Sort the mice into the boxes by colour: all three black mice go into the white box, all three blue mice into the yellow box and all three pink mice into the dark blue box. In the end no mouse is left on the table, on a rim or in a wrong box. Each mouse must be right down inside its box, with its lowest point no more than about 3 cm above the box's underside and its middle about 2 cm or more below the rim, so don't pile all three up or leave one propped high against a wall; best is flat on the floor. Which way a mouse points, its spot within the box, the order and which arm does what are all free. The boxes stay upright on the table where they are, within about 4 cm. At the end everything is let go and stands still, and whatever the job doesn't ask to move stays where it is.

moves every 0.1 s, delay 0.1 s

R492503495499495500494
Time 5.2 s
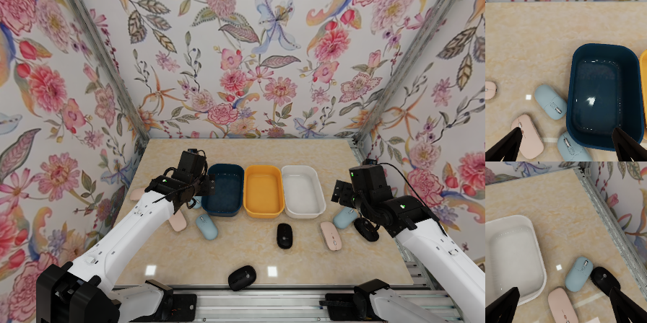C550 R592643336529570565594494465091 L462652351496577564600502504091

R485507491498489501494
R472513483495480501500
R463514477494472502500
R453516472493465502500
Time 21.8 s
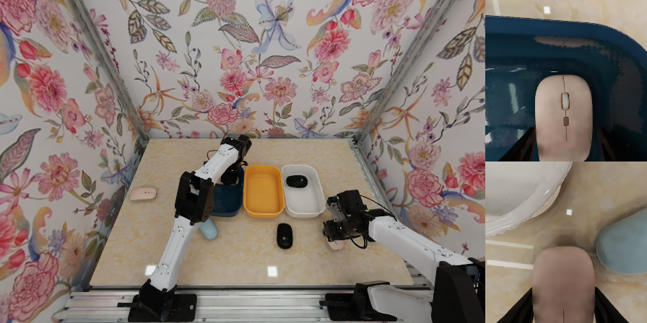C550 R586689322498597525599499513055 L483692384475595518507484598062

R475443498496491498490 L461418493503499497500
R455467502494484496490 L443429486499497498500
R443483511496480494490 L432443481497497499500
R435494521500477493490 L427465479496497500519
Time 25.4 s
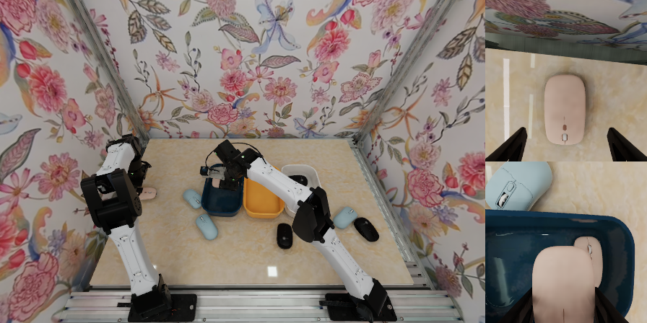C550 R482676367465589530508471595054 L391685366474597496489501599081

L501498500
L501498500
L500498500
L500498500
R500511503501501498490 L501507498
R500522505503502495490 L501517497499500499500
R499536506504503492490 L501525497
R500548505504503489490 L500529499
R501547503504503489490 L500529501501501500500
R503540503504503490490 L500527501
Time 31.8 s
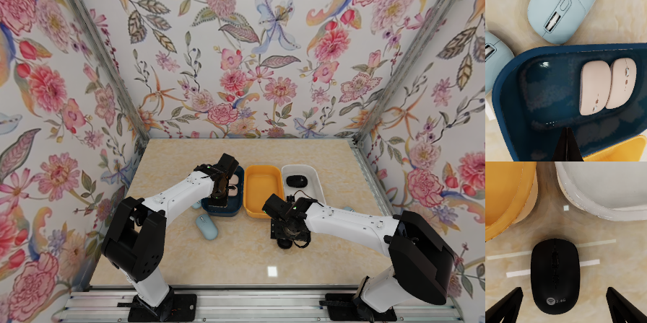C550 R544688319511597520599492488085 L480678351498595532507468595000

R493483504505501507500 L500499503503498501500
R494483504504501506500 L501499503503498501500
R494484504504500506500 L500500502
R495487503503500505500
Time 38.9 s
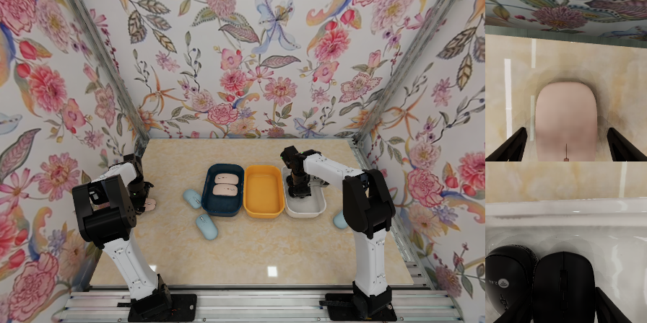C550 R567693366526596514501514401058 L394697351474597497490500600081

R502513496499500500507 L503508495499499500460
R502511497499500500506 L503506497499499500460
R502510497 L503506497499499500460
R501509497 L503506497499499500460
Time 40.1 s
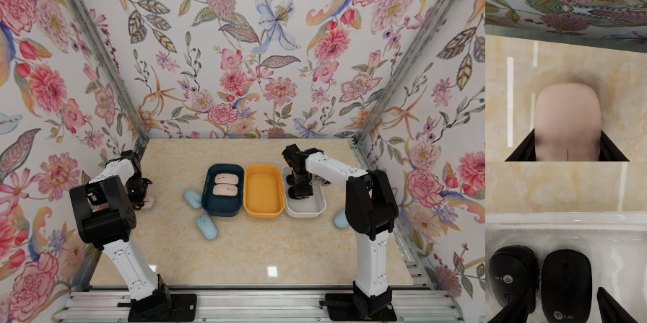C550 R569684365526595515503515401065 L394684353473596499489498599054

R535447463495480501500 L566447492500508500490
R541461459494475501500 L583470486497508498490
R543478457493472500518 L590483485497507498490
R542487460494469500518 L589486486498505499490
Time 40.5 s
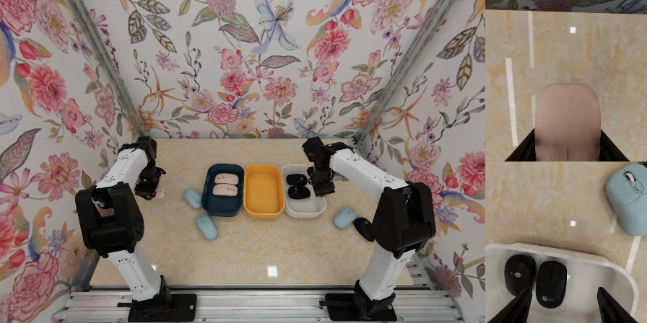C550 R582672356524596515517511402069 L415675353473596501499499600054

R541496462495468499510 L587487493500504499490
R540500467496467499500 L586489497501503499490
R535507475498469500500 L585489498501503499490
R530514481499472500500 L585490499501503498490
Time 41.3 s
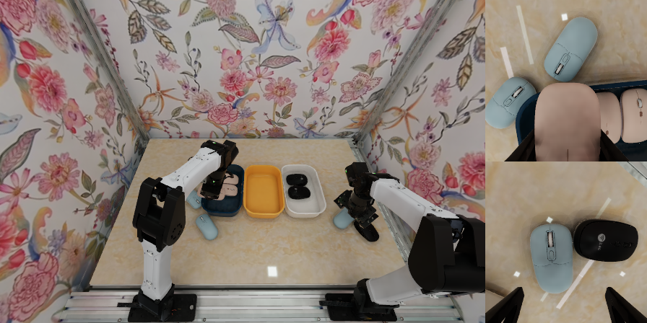C550 R607683333523597506556492418082 L475676354474596507518498598054

R496500513507495502500 L520507493497499499490
R496497511505497502500 L505508494497498499490
R495497508504498502500 L499501496
R495497506503498502500 L499498496
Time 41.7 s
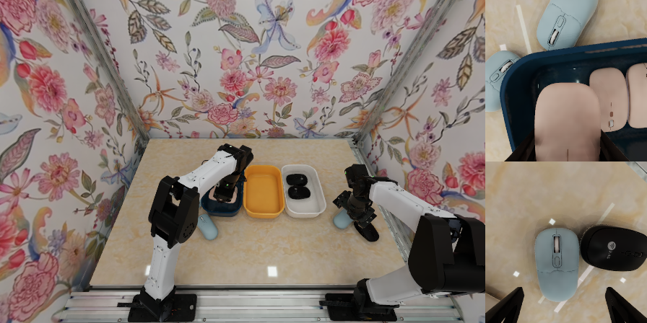C550 R607684335524597510558494419082 L480680353472596505518500598054

R495497506503498502500 L500496497
R496497505503498502500 L500495497
R496497505503498502500 L500495497
R497497504502498502500 L500494497
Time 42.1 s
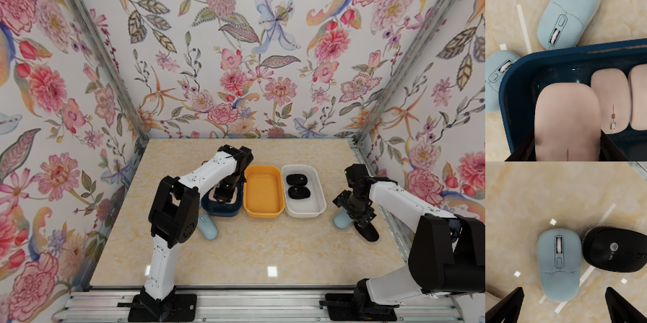C550 R607684335523597511558495419082 L480680353472596505518500598054

R497497502 L500494497
R499497501 L500494497
R499497501 L500494498
R500497501 L500494498
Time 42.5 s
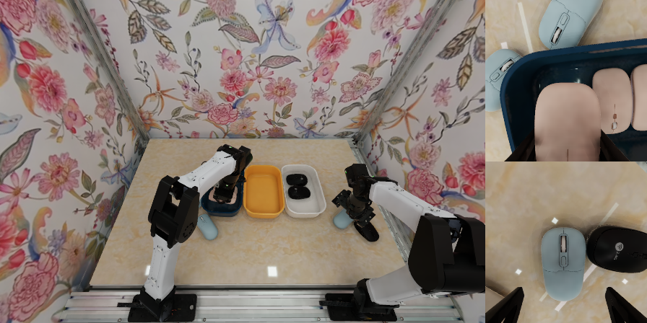C550 R606684336521597512560497420082 L480680352473596503517501598054

R500497501 L500494500
R501497501 L500494501
L501494502
L501495502
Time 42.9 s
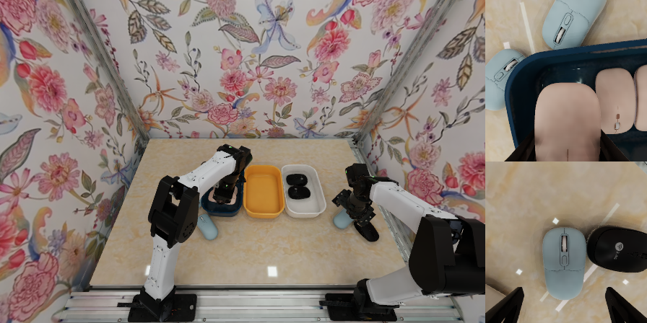C550 R606684336521597513560498420082 L480680352473596502517502599054

L501496501
L500497501
L500497501
hold
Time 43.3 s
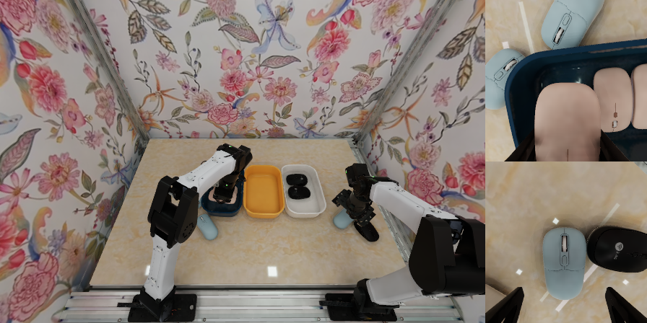C550 R606684336521597513560498420082 L480679352474596503517501599054

hold
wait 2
R500508509503500500500 L505513510504501499490
R501517517506499500500 L510526519508501496490
R500528511503499500500 L506541514505501498490
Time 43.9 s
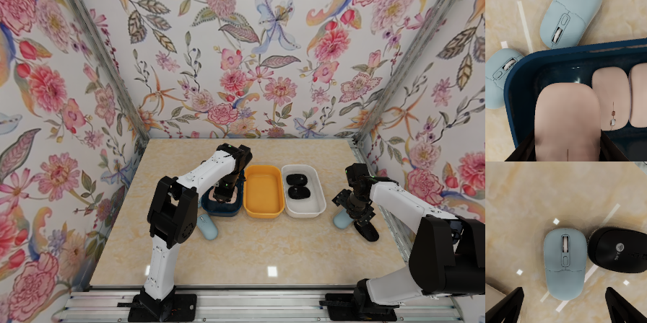C550 R606683338521596516560500420082 L481680354476597506518498598054

R500539500498499500500 L499553505500501501490
R499540491495499500500 L495550500497501502490
R499535489495499500500 L494548497496500503490
R499527490496499500500 L494542495495500504490
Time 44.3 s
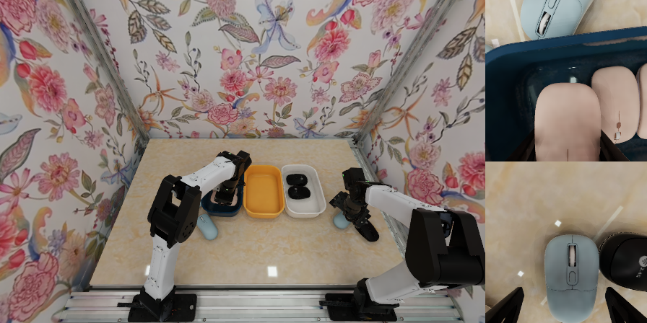C550 R606692338521597515561499421082 L481690354476597507518498598054

R500523490495500500500 L494536493495500504490
R500519491495500500460 L495529495496500503514
R500516492496500500460 L496525495496500503508
R500513492496500500460 L497522496497500503507
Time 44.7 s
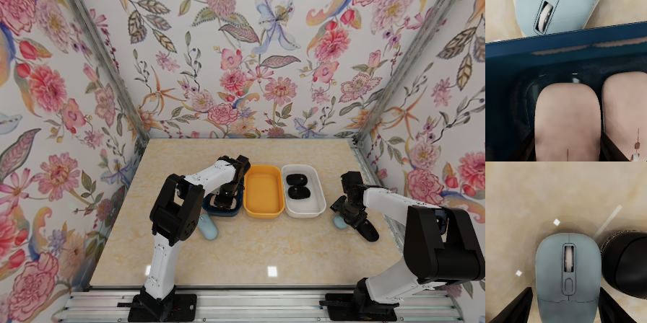C550 R606695337521597514561499421060 L480693353475597505518499598059

R500513492496500500460 L496522496496500503500
R500513492496500500460 L496521496496500503500
R500513492496500500460 L496522495496500503500
R500513492496500500490 L496519495497500503500
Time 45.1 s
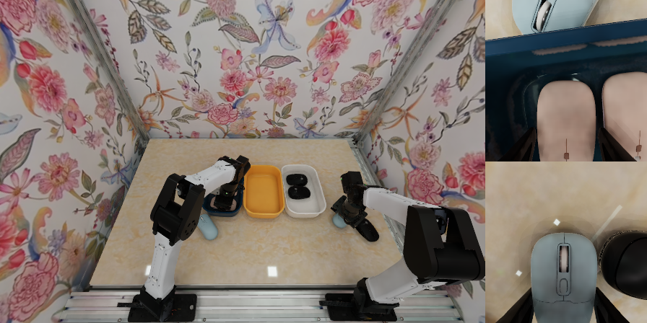C550 R606695337521597515561499421056 L480695353475597505518500598063

R500497495498500500490 L499494500500501501500
R500480498499500500490 L502470506504501498500
R495458499499497500490 L498455506504501498500
R489436502500494500490 L494443506504501498500
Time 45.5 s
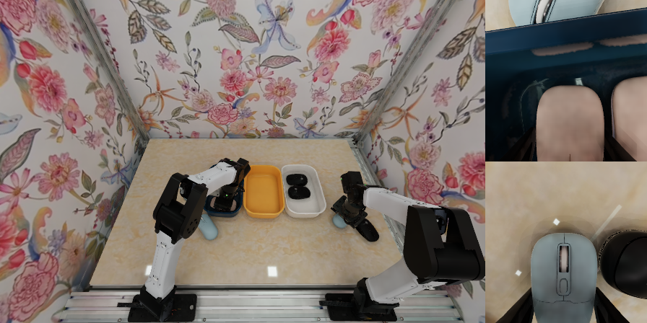C550 R606693336521597512561496421056 L480696353474596503519502598063

R477430511502483500490 L487429505503503496500
R467437512499473499490 L482423501502507495500
R457463511494463498490 L472431498500513495500
R452483511491457498490 L465442494497518494500
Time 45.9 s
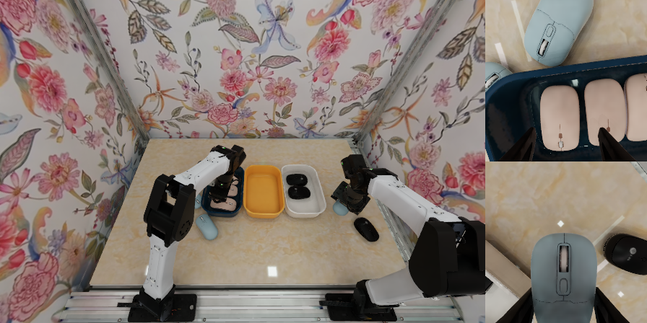C550 R599674343519596521574500433056 L475681356477597507521498598063

R449496518492453497490 L458461497497524493512
R448501525495451497490 L455475502498528492512
R447498529499449498490 L456490504498531492507
R446495532501449499490 L460499508498533491500
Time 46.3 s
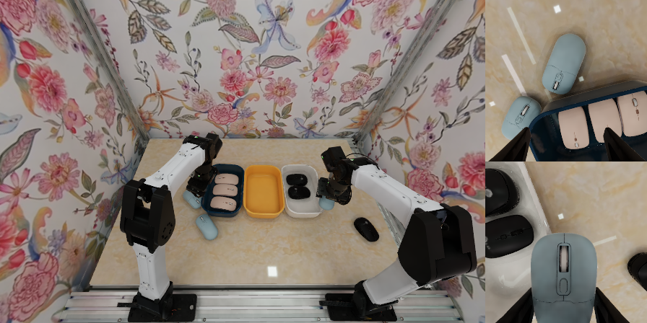C550 R580674350511597520598493480056 L457672356483598505540503592074

R445494533502448499490 L472513510498530491500
R444495533502448499490 L480523511499527492500
R444497530501447499490 L493525509501521494500
R444498527500447500490 L501525510502515495500
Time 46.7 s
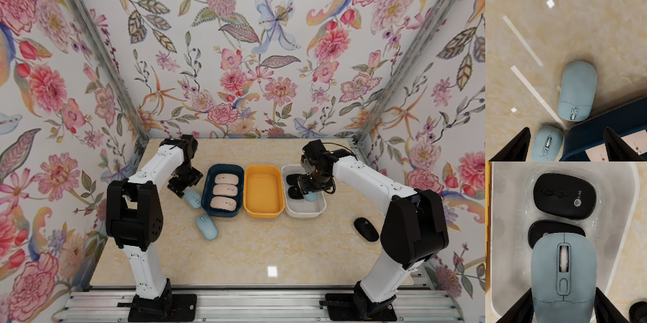C550 R564674360501597523595491531056 L445679357490599502560505580074

R444498526500446500490 L507518510503510497500
R444498524500446500490 L508512511504506497500
R445497523501446501490 L508505509504503498500
R446496522501446501490 L507501508504502498500
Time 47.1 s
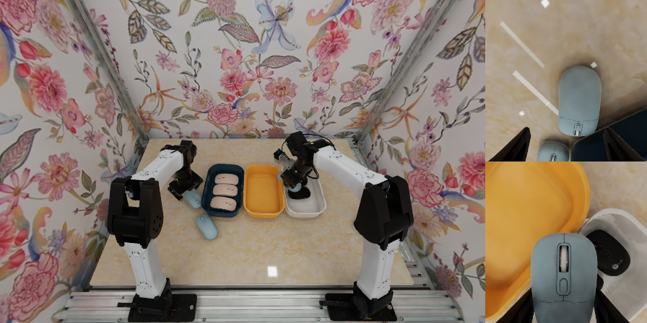C550 R546674370490597522567490574056 L445685358491600503566504575074

R449497520501448501490 L506499506503501498500
R450498518500449501490 L505499505502501498500
R459504511499456501490 L505499504502501498500
R468509504498462501490 L506499504502501498500
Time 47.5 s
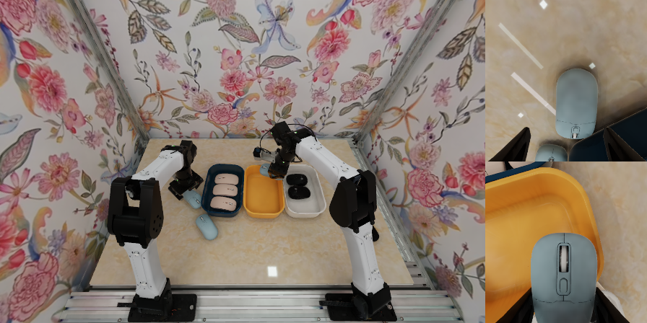C550 R531673382480596521525485596056 L446685359491600504566503575074

R483513494496475501490 L505499503
R492513491496485501490 L504499502
R496508490496492502490 L503499501
R496504492497495502490 L503499500
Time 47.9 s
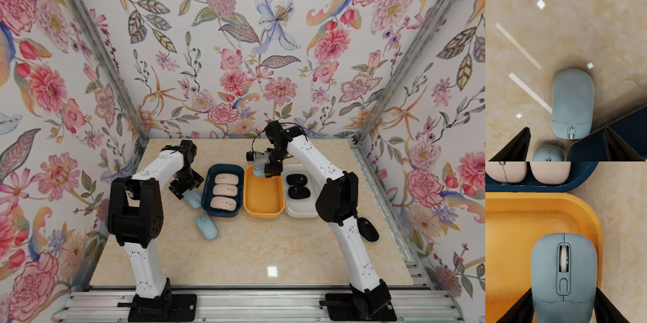C550 R528679381478597514506487599056 L446685360492600505566501575074

R495497496499497503490 L502499499
R494496497499498504490
R494496497499499504490
R494495497499499504490 L500498500
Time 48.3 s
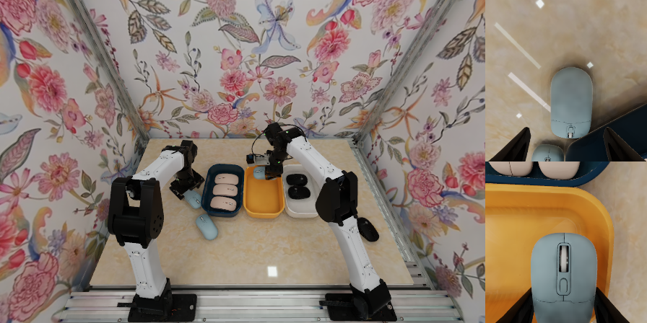C550 R528679381478597513504487599056 L447685359493600505566501575074

R496496498499499503490 L500498500
R497495499 L500498501
R498495499 L500498500
R499495500 L500498501
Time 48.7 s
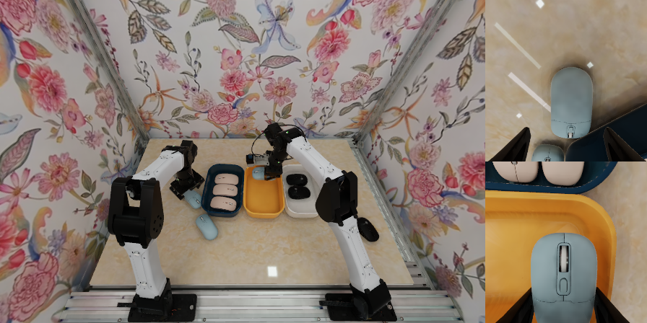C550 R527679380476596512503489599056 L447685359493600505566501575074

R500496500 L500498500
R500496501 L500498500
R500497500 L499498501
R500498500 L499498501
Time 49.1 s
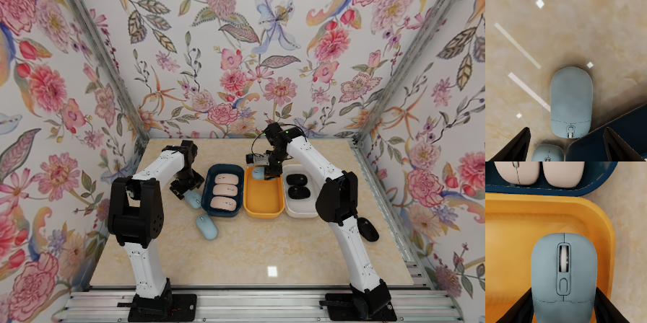C550 R526678380475596512503488599056 L447685359493600505566501575074

L499498500
L499498501
L500498501
R497510509503500501490 L501508507502500500500
R492521518506501502490 L503519514504501499500
R494536514503501501490 L504528510503502500500
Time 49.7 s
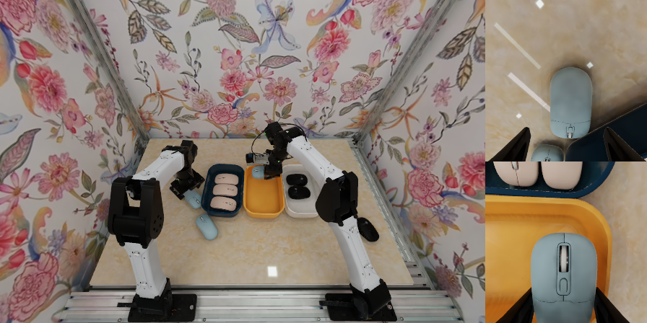C550 R526678381474596513503487599056 L447685360493600506566500575074

R497548507499501499490 L505537501499502500500
R499549502497501498490 L505539495496502500500
R501547500496501497490 L504535494496502500500
R501541498496501497490 L503527495497502500500
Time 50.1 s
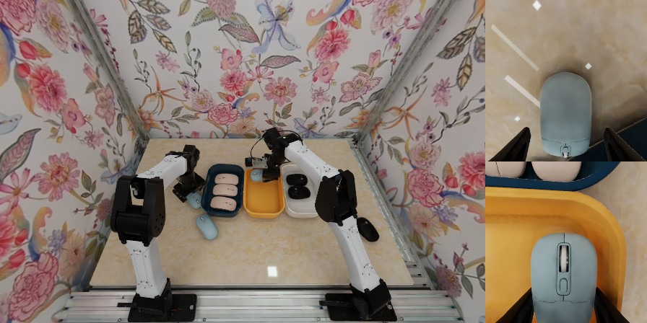C550 R526688382474596513503488599056 L448693360493600507568500574074

R502535496496501497490 L503524494496502500500
R502528497497501498514 L503520494496502500460
R501523498498500498508 L503518494495501500460
R501519499498500498507 L503516494496501500460
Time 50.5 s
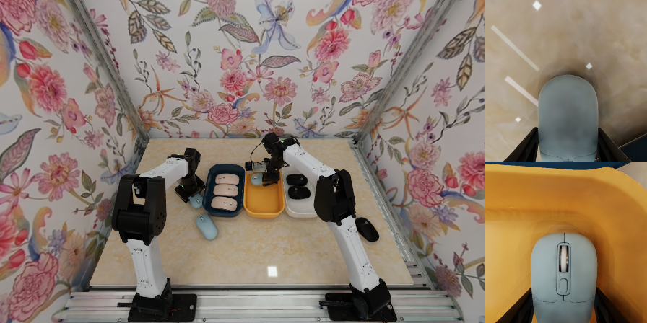C550 R526692381475596511503489599060 L448695360493599507568500573055

R501518499 L503516494496501500460
R501519498497501498500 L503516494496501500460
R501518498498501498500 L503516494496501500490
R501517498 L502516494496501500490
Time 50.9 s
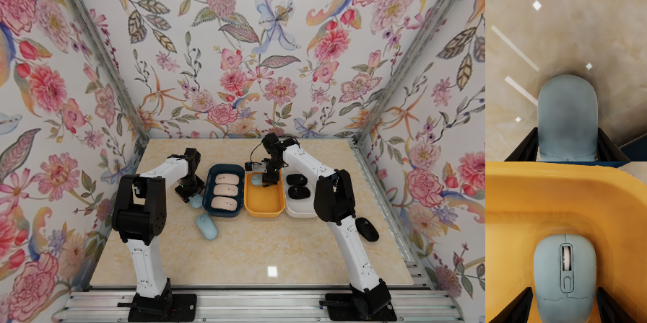C550 R526693382475596511503489599064 L448695360493599507568500573055

R502496500 L499498497497500500490
R502476501501501500500 L496479500500499499490
R513448502502505500500 L494458500
R524426501503509501500 L492438500
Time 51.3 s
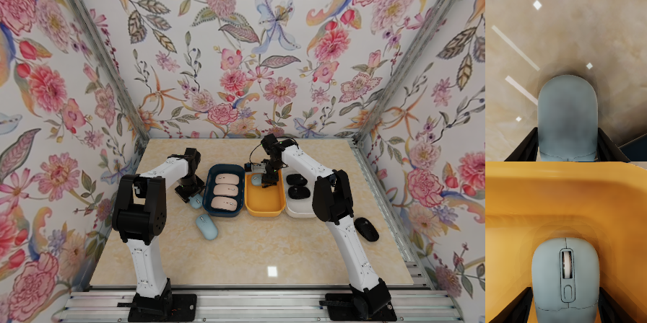C550 R525693382476596510503490599064 L448694359493600505568502573055

R540422489503514500500 L499427503503503500490
R554421479503518500500 L508424500503507500490
R564432468503521500500 L519443496501518501490
R565446467503523501500 L529463494497528502490
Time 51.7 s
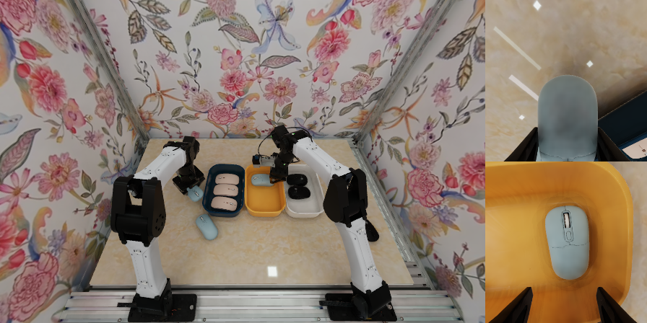C550 R539676376478597512517492598064 L451678362493600506573501569055

R565467466503524501522 L539478493497539503490
R564480468503524501522 L542483497499545504490
R564486469504524501512 L543489501500548504490
R563484470505524502500 L543489504501549503490
